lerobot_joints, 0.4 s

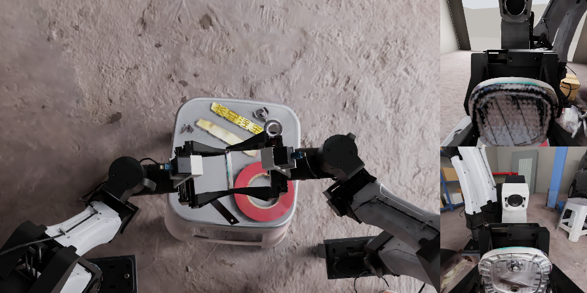R joints 34 78 20 56 -56 -1, 183 -15 212, 0 100 -1, 100 0 -1, 74. L joints -38 87 19 67 51 0, 182 0 186, 2 -100 -1, -100 -2 1, 73. Camera 60 21 1065, 19 -2 -98, -8 -100 0
{"right_j1.pos": 34.4, "right_j2.pos": 78.1, "right_j3.pos": 20.5, "right_j4.pos": 56.2, "right_j5.pos": -55.7, "right_j6.pos": -0.5, "right_grip.pos": 78, "left_j1.pos": -38.4, "left_j2.pos": 86.9, "left_j3.pos": 18.9, "left_j4.pos": 66.9, "left_j5.pos": 50.6, "left_j6.pos": -0.4, "left_grip.pos": 77}

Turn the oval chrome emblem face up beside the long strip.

{"right_j1.pos": 34.4, "right_j2.pos": 78.1, "right_j3.pos": 20.5, "right_j4.pos": 56.2, "right_j5.pos": -55.8, "right_j6.pos": -0.5, "right_grip.pos": 100, "left_j1.pos": -38.5, "left_j2.pos": 86.9, "left_j3.pos": 18.7, "left_j4.pos": 67.1, "left_j5.pos": 50.4, "left_j6.pos": -0.5, "left_grip.pos": 34}
